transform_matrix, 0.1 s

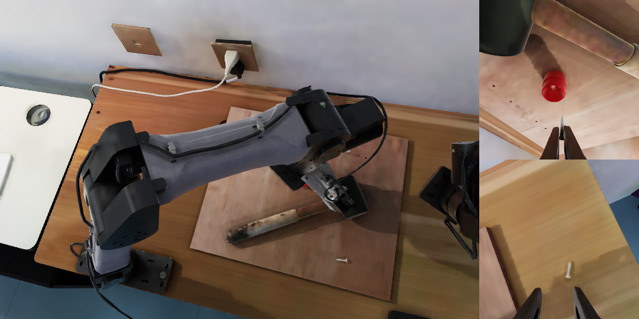R 268 -283 49, 44 -15 -88, -41 -91 -5, 34. L 251 1 77, 10 9 -99, -82 58 -3, 6. Camera 50 -1 709, 29 17 -94, 22 -97 -11
right matrix: 0.796 -0.413 0.442 0.268 -0.386 -0.910 -0.154 -0.283 0.466 -0.048 -0.884 0.049; gripper: 0.034
left matrix: -0.570 -0.816 0.096 0.251 -0.812 0.577 0.090 0.001 -0.129 -0.027 -0.991 0.077; gripper: 0.006

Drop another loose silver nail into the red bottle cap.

right matrix: 0.721 -0.479 0.501 0.273 -0.434 -0.875 -0.214 -0.295 0.541 -0.063 -0.839 0.047
left matrix: -0.585 -0.800 0.138 0.248 -0.788 0.600 0.140 -0.008 -0.195 -0.026 -0.980 0.081; gripper: 0.000
